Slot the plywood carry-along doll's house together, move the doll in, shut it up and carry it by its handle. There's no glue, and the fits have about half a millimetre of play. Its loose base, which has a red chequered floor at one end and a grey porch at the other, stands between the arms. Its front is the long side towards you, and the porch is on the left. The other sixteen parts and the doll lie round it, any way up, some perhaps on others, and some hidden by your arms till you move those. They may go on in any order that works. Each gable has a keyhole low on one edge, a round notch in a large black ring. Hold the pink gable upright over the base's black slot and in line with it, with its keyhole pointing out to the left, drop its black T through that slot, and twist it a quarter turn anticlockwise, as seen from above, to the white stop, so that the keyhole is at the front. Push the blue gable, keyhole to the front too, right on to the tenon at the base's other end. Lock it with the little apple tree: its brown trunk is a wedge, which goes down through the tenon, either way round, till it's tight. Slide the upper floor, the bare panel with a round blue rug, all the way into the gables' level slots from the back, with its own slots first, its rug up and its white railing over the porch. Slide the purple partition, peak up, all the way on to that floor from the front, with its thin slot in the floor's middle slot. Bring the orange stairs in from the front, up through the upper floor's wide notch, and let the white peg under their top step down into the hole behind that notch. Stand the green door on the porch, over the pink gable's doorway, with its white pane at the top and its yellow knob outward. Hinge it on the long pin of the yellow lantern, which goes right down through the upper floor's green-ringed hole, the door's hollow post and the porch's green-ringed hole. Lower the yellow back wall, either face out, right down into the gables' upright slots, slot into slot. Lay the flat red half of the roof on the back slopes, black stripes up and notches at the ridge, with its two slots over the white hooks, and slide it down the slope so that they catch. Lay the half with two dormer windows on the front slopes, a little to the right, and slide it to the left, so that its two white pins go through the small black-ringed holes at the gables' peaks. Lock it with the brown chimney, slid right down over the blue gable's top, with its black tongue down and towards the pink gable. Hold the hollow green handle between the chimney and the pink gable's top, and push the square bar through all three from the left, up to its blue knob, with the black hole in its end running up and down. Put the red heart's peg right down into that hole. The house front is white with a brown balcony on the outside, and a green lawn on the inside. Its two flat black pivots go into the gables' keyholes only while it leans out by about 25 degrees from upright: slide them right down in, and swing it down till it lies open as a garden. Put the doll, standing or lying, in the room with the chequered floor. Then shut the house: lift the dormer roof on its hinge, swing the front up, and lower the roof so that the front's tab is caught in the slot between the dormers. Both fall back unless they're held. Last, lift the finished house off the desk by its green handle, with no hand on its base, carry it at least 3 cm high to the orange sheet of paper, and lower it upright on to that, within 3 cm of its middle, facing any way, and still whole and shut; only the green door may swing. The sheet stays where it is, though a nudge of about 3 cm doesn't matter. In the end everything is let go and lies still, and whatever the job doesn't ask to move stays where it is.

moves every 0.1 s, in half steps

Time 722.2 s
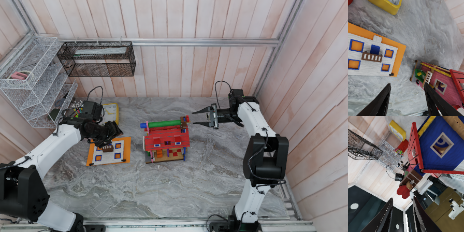C550 R520651377403521507507561421037 L435682374531587539582455536065

L430540504494532552500
L430538504494532552500
L431536507494532550500
L434534505493530547500
L450522504493522535500
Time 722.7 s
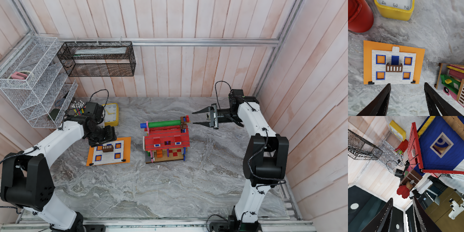C550 R520651377402521507507561421037 L423692375509594532597484519065

L458520504494518529500
L466518506495514524500
L470520506496512520500
L474520507497508516500
L479520504496504511500
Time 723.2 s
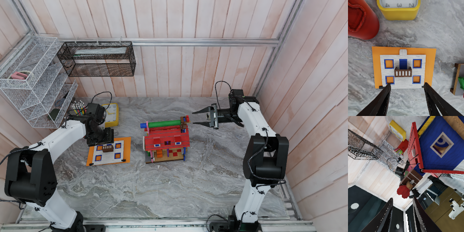C550 R520651377402521507507561421037 L419695376501595530599495511065

L484520499495502507500
L487524495493500505500
L487526491493500505500
L488530489491498504500
L488526487491498504500
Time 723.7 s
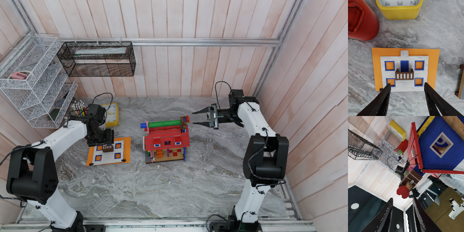C550 R520651377402521507507561421037 L418698377500596529599497510065

L490520490493498503500
L490514490493498503500
L490512490495498503500
L490512490495498503500
L490510490495498503500
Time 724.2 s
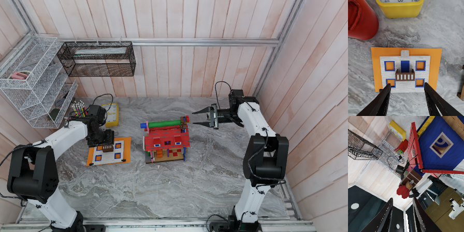C550 R520651377402521507507561421037 L417699377499596529599498511065

L491508492
L495506495
L497506495
L499504494
L499502496
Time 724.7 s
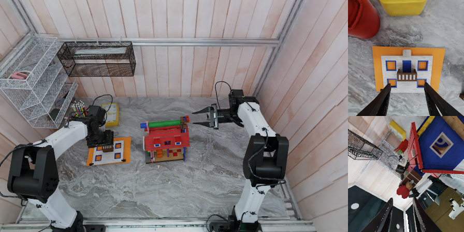C550 R520651377402521507507561421037 L416700376498596528599499511065

L499502496
hold
hold
hold
L502514509502502498500
L502528519506502499500
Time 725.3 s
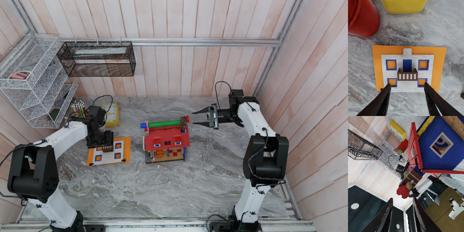C550 R520651377402521507507561421037 L416701376498596527599499511065

L502542521506502499500
L502542521506500499500
L502534523509500498500
L504518523511500498500
L502514521509500498500
